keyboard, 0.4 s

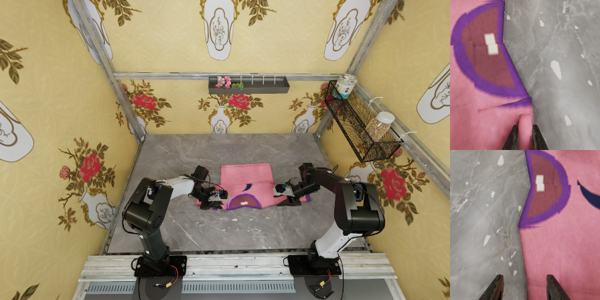R 248 818 376, -70 71 -8, -11 0 99, 40. L -24 846 363, 68 71 -15, -20 -2 -98, 12. Camera 877, 0 77 64, 100 0 0

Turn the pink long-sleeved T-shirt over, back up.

R> a7 f4 i1 q3 j2 L> f1 s1 x12
